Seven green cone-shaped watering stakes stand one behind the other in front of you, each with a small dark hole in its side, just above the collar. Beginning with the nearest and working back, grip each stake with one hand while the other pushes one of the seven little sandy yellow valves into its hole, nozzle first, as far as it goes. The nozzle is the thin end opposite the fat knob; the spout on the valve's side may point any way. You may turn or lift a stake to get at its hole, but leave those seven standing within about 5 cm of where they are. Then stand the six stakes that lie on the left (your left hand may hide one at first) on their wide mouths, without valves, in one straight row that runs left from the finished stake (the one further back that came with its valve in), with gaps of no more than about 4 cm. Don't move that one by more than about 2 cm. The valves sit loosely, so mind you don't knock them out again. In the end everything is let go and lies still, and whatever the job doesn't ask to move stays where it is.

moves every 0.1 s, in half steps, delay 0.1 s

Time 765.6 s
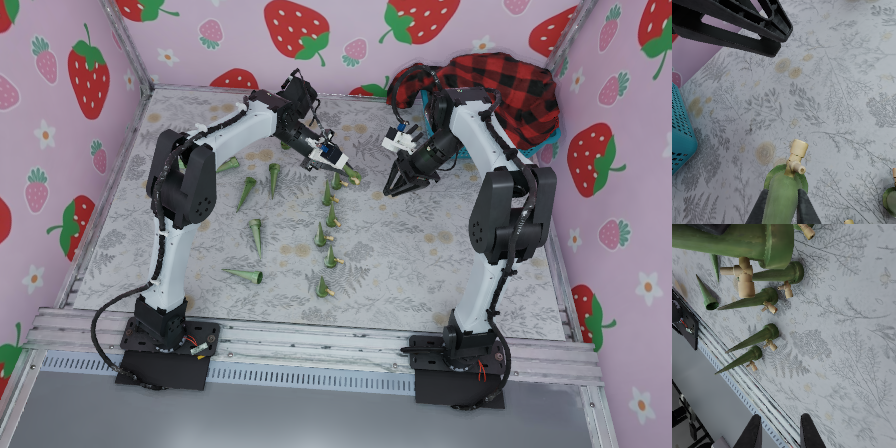C560 R537678370443580484574559531022 L512682392581554476449543426016

R562504498517522479500 L499538578480462529490
R566508498519524477500 L497540586478458529490
R578506491520528473500 L490550599478450531490
R582498493526532470500 L480562603476446533490
R580496497528532470500 L468578596474444536490
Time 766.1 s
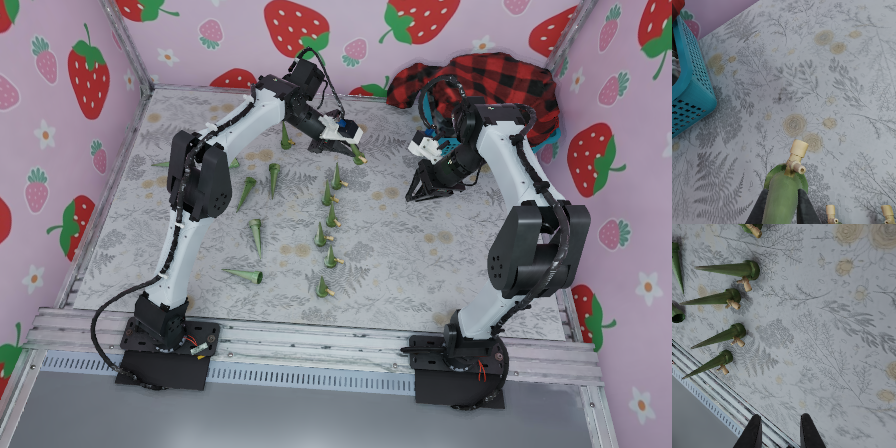C560 R547676367451587501584547528022 L515682404579560486461532414016

R580502497526532470500 L461584592474444536490
R580504501526532472500 L459594579476444535490
R580506501526534472500 L456598571478444535490
R578504503528534472500 L461602558480448533490
R578502505528534470500 L467606554484450529490
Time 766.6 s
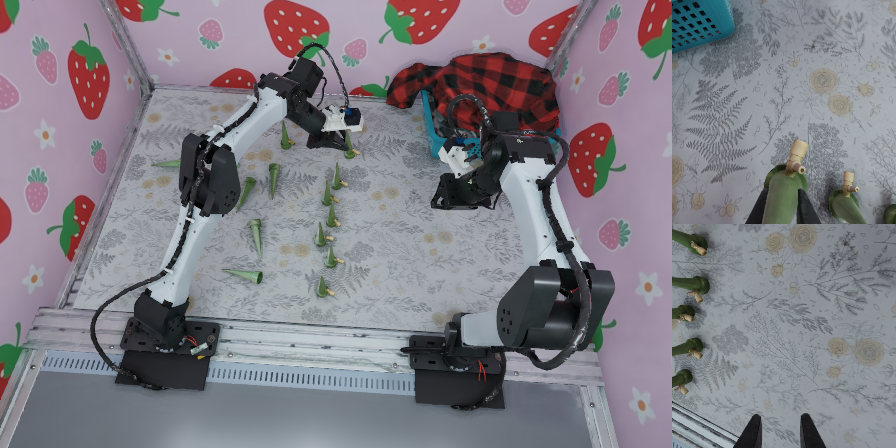C560 R561675361469591527595527518022 L510692415570572499486513402016

R577502507530534470500 L473610546489462523490
R579504509530534470500 L478610537495472518490
R577508509530534472500 L486590535501482514490
R573506514530534472500 L490572535505486510490
R557504519523526479500 L490554535506490508490
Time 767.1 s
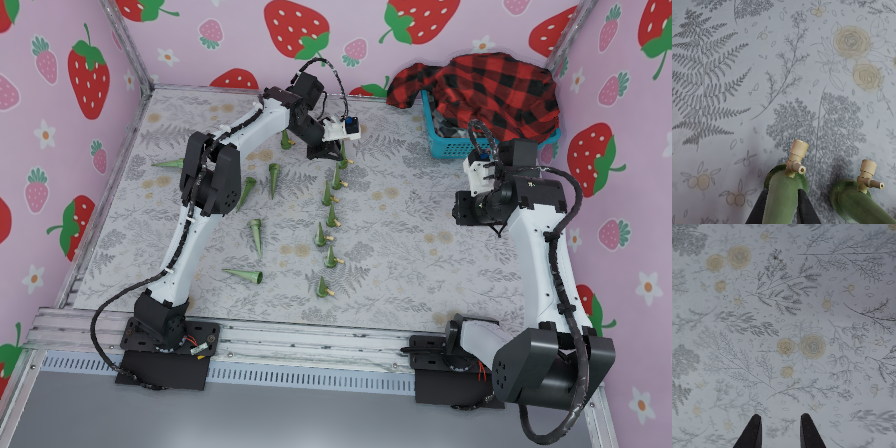C560 R572677357489588546599510504022 L507704417564577503498505400016

R551504523519522483500 L488550529504492508490
R547506523517520487500 L488544527504492508490
R541508520513516489500 L487544525504492508490
R531506518512512491500 L487546523503492510490
R525506521510510493500 L487542523503492510490
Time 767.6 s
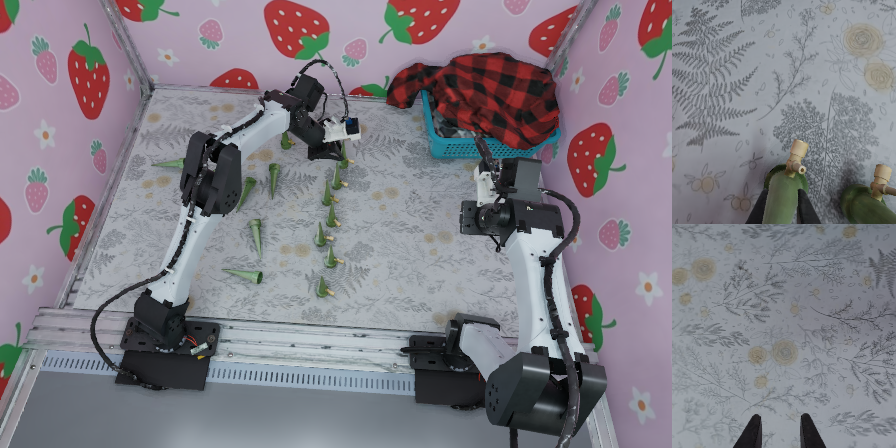C560 R576679357498585553600504498022 L508706418564577505499507400016

R523512519508510494500 L489534519502494508490
R523506519506510494500 L493522514502496506490
R521506519508508494500 L495508512
R519506521508508496500 L495506510
R519508517506508496500 L494506508
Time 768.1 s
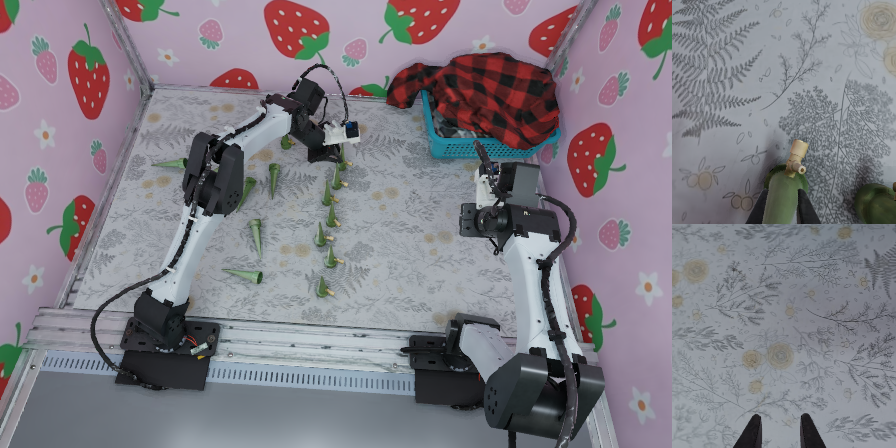C560 R577682357499584554600503497022 L507710420562578506501507400016

R519502519506508496500 L494506506
R519496519506508496500 L494506502
R519496517506508496500 L494506502
R519498515506508496500 L494508500
R519498515506508496500 L496506500
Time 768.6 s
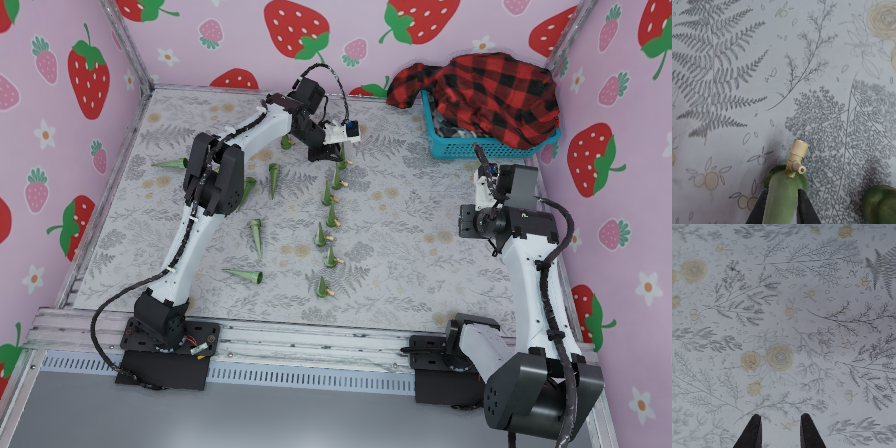C560 R577683358500584555600503497022 L507710420561579507501508400016

R515498513504506496500 L496506498
R509498510 L496506498
R504500506 L496506498
R502498504 L496506496
L496506496
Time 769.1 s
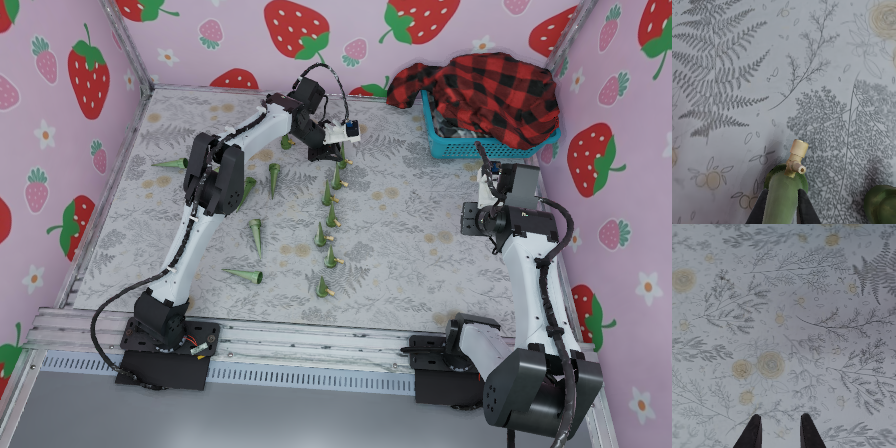C560 R579682360503583556600501494022 L507710421561579507501508400016

L496506496
L496506496
L496506496
L496506498
L496506496
L496508496498500500515
L496508496498500500515
L498498496498500500513
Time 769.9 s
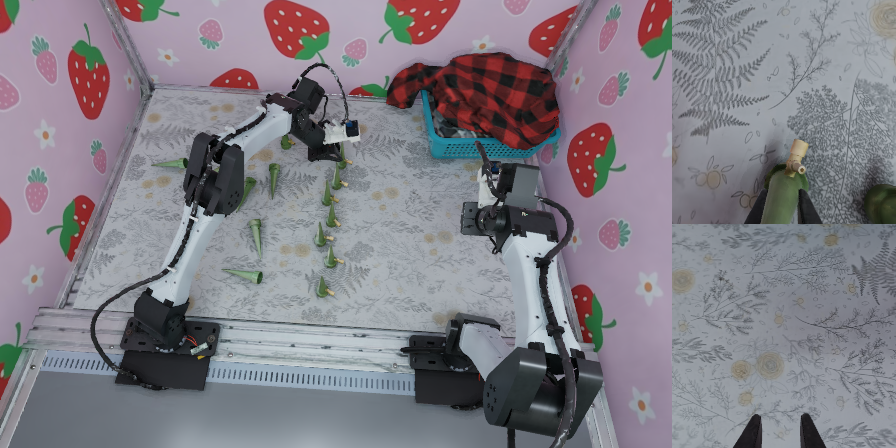C560 R579683360503583556600501494022 L505712421559580507502507400030

L512468499
L522420501505504490500
L526386502507502490500
L520368503505498488500
L510368495499492488500
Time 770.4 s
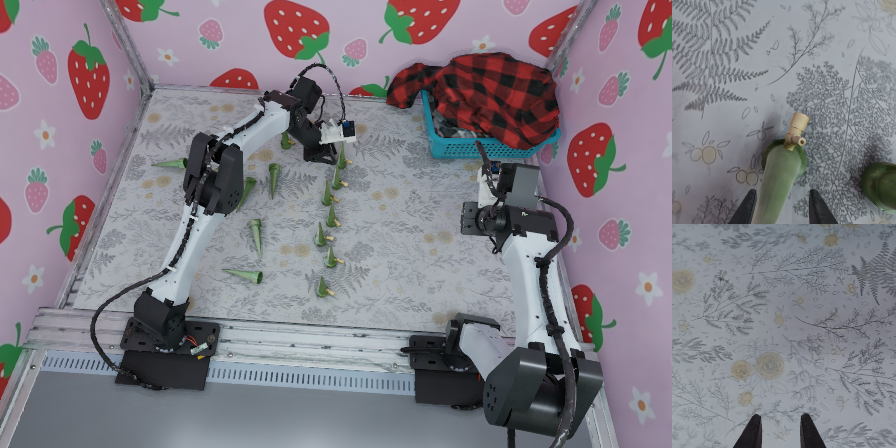C560 R579682360503583556600501494022 L503706422557582508504506400030

L487390485487482491500
L467400480479472491500
L457402483477462489500
L457390485479456487500
L463382486483454485500
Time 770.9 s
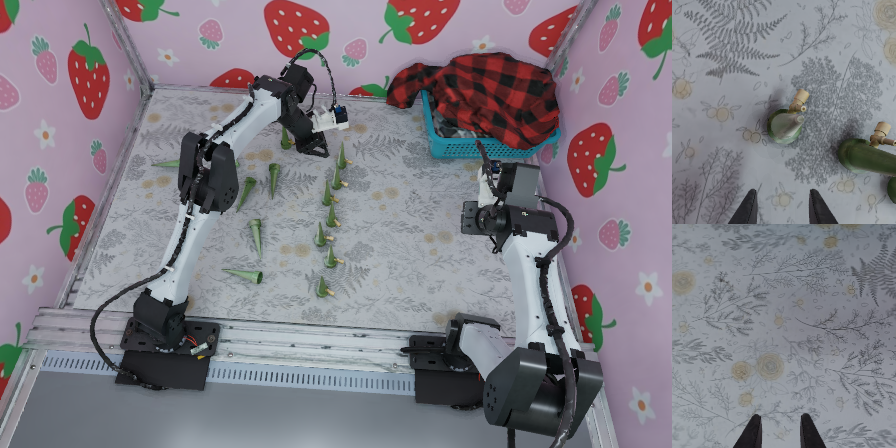C560 R579682360503583556600501494022 L494702419553585504524490403030

L471386488487454485500
L471398488485454485500
L471408492485454487500
L470412496485454487500
L467416492485452487500
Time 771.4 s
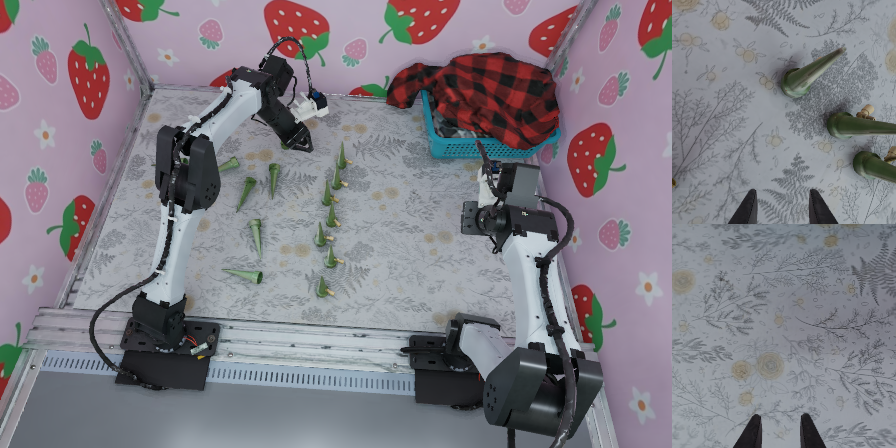C560 R579682360503583556600501494022 L484696417550586506552476418030

L467418490485452487500
L469416490485452485500
L472416496487452485500
L472422494487452485500
L469426492487450487500
